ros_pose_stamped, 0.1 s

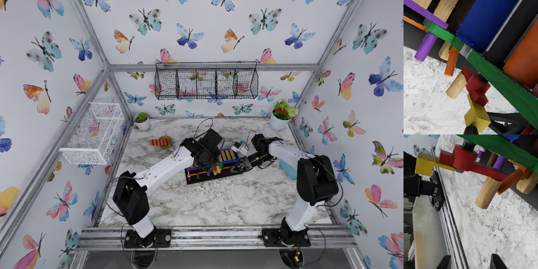R 265 -88 135, -23 86 -46, 47 -32 -82, 33. L 281 6 181, 28 -37 -89, 68 -57 45, 0. Camera -117 68 881, 63 0 -78, -1 -100 0
right_pose: {position: {x: 0.2647, y: -0.0875, z: 0.1347}, orientation: {x: -0.811, y: -0.269, z: -0.030, w: 0.518}}
right_gripper: {position: 0.0334}
left_pose: {position: {x: 0.2808, y: 0.0058, z: 0.1810}, orientation: {x: 0.886, y: 0.399, z: 0.052, w: 0.230}}
left_gripper: {position: 0.0000}

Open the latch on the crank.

right_pose: {position: {x: 0.2709, y: -0.0821, z: 0.1176}, orientation: {x: -0.879, y: -0.208, z: -0.058, w: 0.426}}
right_gripper: {position: 0.0340}
left_pose: {position: {x: 0.2835, y: 0.0061, z: 0.1883}, orientation: {x: 0.885, y: 0.399, z: 0.050, w: 0.235}}
